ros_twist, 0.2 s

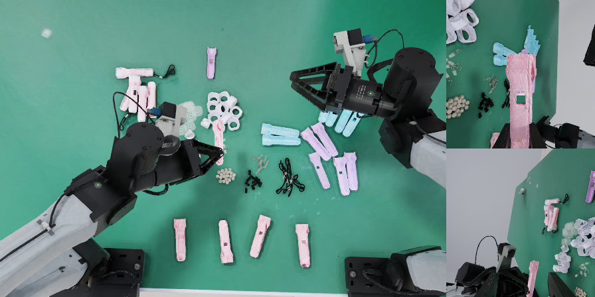R 335 -81 224, 32 93 -17, 18 -24 -95, 48. L 214 67 148, 39 -77 -51, 2 -54 84, 18. Camera 17 39 819, 30 2 -95, 3 -100 -1

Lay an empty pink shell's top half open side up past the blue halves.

right_twist: {linear: {x: 0.025, y: 0.099, z: -0.037}, angular: {x: 0.49, y: 0.08, z: 0.03}}
right_gripper: {position: 0.046}
left_twist: {linear: {x: 0.127, y: -0.055, z: 0.051}, angular: {x: -0.71, y: -0.06, z: 0.08}}
left_gripper: {position: 0.005}
